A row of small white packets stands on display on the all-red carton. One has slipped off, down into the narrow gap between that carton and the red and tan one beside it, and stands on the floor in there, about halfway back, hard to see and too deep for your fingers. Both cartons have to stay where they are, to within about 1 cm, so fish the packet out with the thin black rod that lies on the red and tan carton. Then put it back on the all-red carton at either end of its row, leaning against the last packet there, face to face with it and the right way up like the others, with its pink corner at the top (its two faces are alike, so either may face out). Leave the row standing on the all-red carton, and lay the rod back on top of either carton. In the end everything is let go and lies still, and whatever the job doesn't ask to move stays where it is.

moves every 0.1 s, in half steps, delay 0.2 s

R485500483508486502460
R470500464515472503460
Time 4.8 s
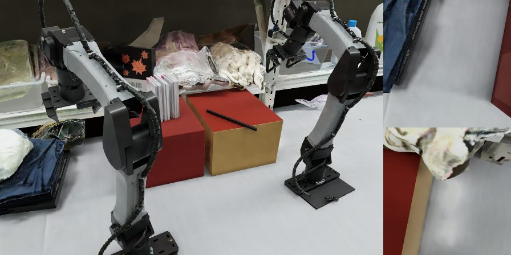C531 R580598517480587545589498545093 L423598431479588541588499548093

R464496449524460505465
R459482445532452507486
R463478452535450508493
R464480458535450508500
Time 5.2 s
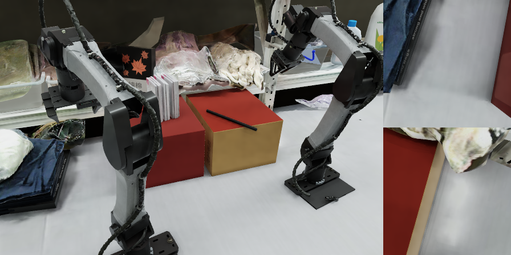C531 R578600511475585547584496554045 L423598431479588541588499548093

R466484465535448508500
R466484465536448507500
R467482466538448506500
R468478465538448506500
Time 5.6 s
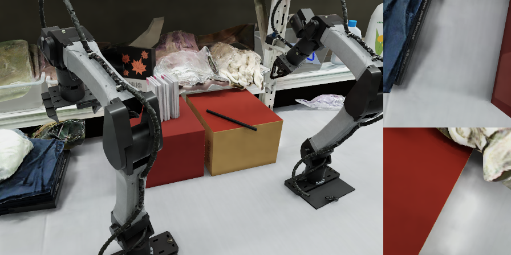C531 R574599505463578551573490568041 L423598431479588541588499548093

R469478467540448505500
R469480467540448505500
R470482464540448505500
R468482461538448506500
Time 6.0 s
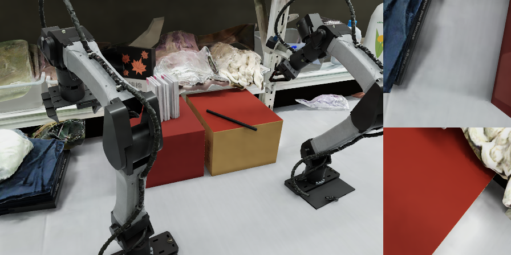C531 R570598499450568553555479581041 L423598431479588541588499548093

R467482459538448506500
R465484456538448506500
R465488456537448504500
R463490452537448504500
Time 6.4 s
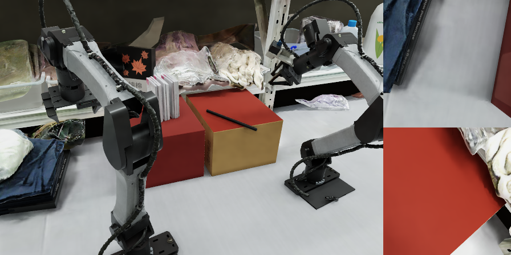C531 R567597492435557550534463586041 L423598431479588541588499548093

R464488449536446507500
R463490445536446507500
R463492440535444508500
R463494436534444510500
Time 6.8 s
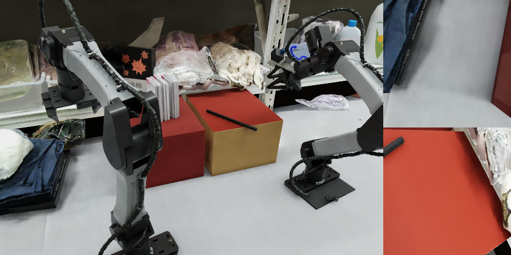C531 R562597486424549543515449585041 L423598431479588541588499548093

R464498431534444510500
R465500428532444511500
R468502426532444511500
R471502427530444512500
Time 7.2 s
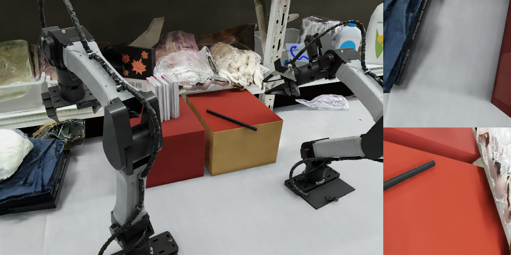C531 R558599478414542530496437578041 L423598431479588541588499548093

R474508427529446513500
R477510425529446513500
R481514423530446515500
R484516424530448515500
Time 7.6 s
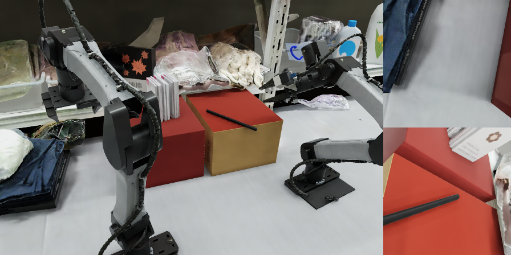C531 R553601468408536512480427566041 L423598431479588541588499548093

R487520426532448516500
R491522429533450518500
R493526437536454518500
R495530440539456519500
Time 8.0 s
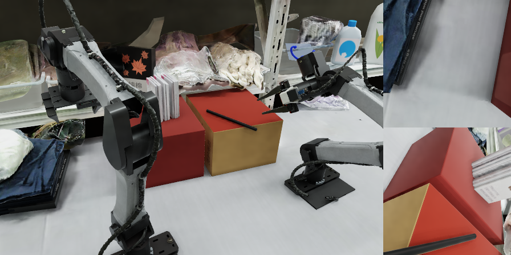C531 R551606458405531493469418549041 L423598431479588541588499548093

R496532449543462522500
R496534458545466522500
R496534472549472525500
R493530483549478525500
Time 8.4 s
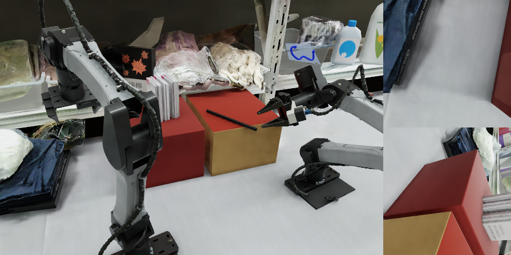C531 R550614449406528479467409527041 L423598431479588541588499548093

R495516491537486520500
R495510499537492520500
R494508506536496518500
R492514507535498517500
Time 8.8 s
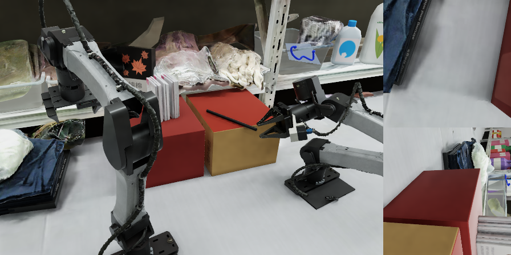C531 R549620446406524474474404505041 L423598431479588541588499548093

R495508503526498513500
R494504506525500511500
R494502510523502512500
R495506512526502513500
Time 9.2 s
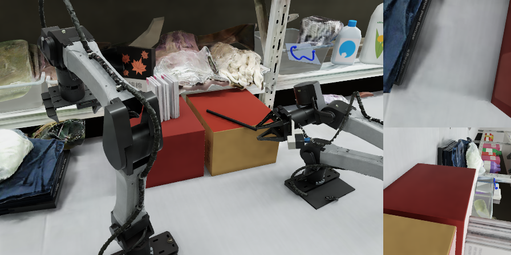C531 R549623447405521476481402491041 L423598431479588541588499548093

R495508512526502513500
R497504511523502512500
R497498506517502509500
R498494504510502506500
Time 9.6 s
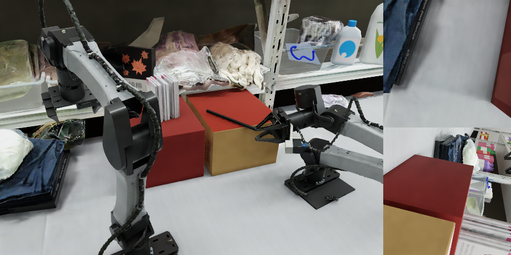C531 R548625448404519478485403481041 L423598431479588541588499548093

R499494503507502505500
R501496502505500504500
hold
hold
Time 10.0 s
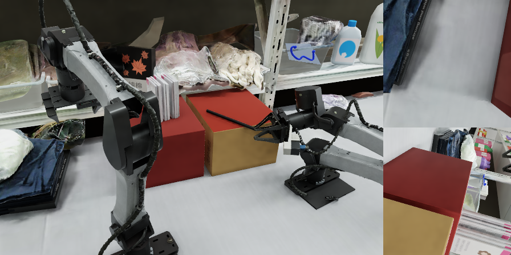C531 R548625449404518481487403477041 L423598431479588541588499548093

hold
hold
hold
hold
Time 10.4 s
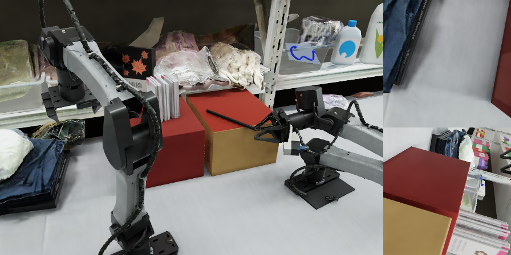C531 R548624449403517480488404476041 L423598431479588541588499548093

hold
hold
R495500515500512500500
R490502527499520498500
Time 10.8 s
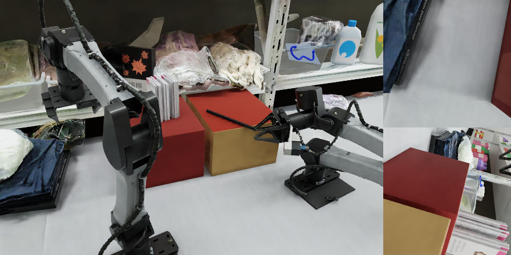C531 R548624448403516480489404476041 L423598431479588541588499548093

R489502537499526498500
R490502531499524498500
R491502533497524499500
R492500530497522499500
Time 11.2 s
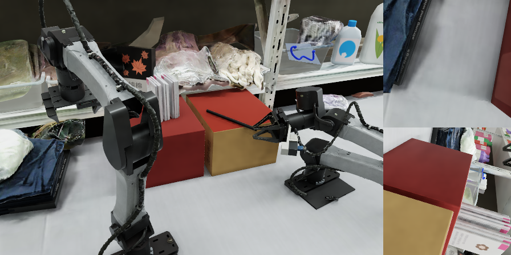C531 R547625451402517486487404475041 L423598431479588541588499548093

R492498530497522499500
R492498530497522499500
R492498530498522501500
R494500529497520499500
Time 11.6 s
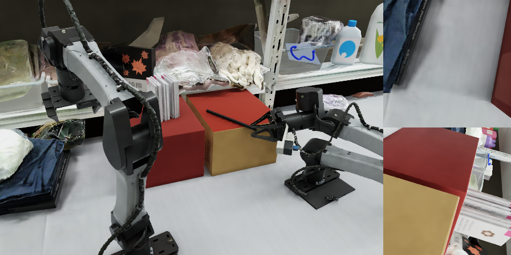C531 R546625454402517494485404476041 L423598431479588541588499548093

R494498522497516499500
R497496515497512502500
R497496511497508502500
R498498508497506502500
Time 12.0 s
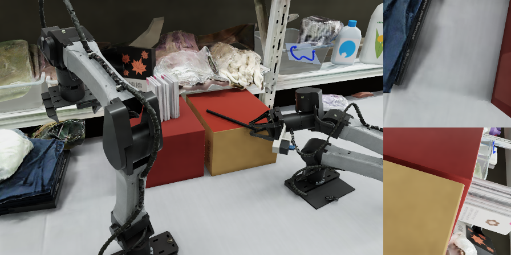C531 R545625457401517501483404477041 L423598431479588541588499548093

R500496507
R499498505
hold
hold
